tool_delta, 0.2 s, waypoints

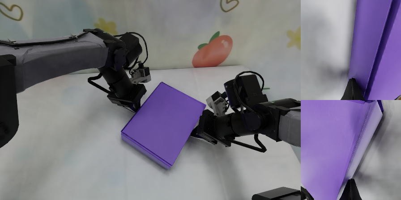R 162 505 202, -47 87 17, 84 50 -21, 0. L -11 509 277, 41 89 -22, 79 -46 -41, 0. Camera 541, 5 85 53, 100 -6 0

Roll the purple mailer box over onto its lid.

R520489496505498492500 L494517504497507493500
